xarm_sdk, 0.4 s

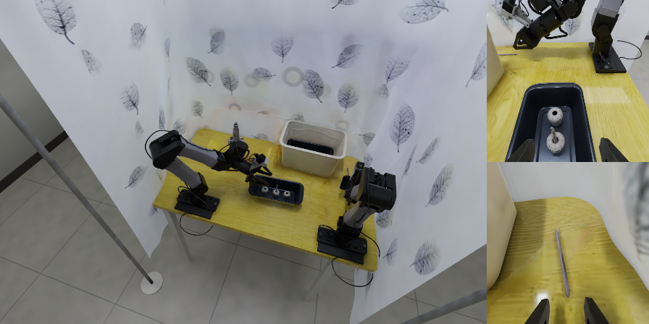R 319 -353 50, 85 -7 -53, -8 -100 1, 33. L 125 31 145, 0 -94 -34, -100 0 0, 59. Camera -570 -74 998, 65 21 -73, 31 -95 0
right.set_servo_cartesian([318.9, -352.9, 49.6, 179.0, -58.2, -3.8])
right.set_gripper_position(301)
left.set_servo_cartesian([125.0, 31.2, 144.7, 179.8, -70.3, -89.7])
left.set_gripper_position(548)

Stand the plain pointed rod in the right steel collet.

right.set_servo_cartesian([329.7, -352.7, 43.1, 179.6, -59.5, -3.7])
right.set_gripper_position(293)
left.set_servo_cartesian([124.9, 31.0, 144.8, 180.0, -70.3, -89.9])
left.set_gripper_position(557)
